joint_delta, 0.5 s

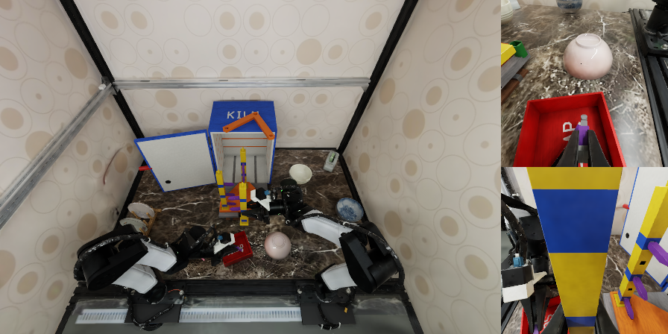R joints 28 81 37 22 -60 -20, 236 -17 204, 1 98 -17, 100 -1 0, 22. L joints -49 85 7 48 26 14, 144 28 59, 18 -88 -43, -98 -20 1, 9. Camera -145 -36 907, 64 0 -77, -1 -100 0

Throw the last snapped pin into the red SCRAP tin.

R500500500500500500478 L486516494542473482491
